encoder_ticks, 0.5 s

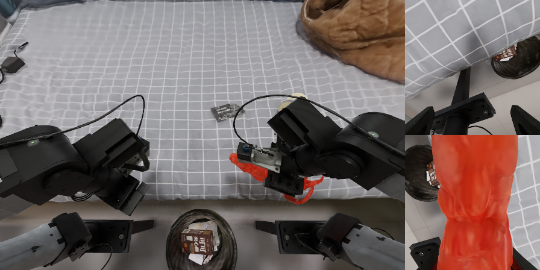R joints 38 68 51 -65 -6 -34, 153 -167 667, 5 17 -98, 95 -30 -1, 60. L joints -45 67 50 -75 0 -17, 113 195 664, -2 2 -100, -48 -88 -1, 91. Camera 57 -3 1113, 41 1 -91, 0 -100 -1
2481,2821,2629,1312,1977,1661,60,1533,2810,2620,1194,2047,1859,91

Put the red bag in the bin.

2481,2821,2629,1312,1977,1661,54,1539,2801,2632,1194,2043,1869,92
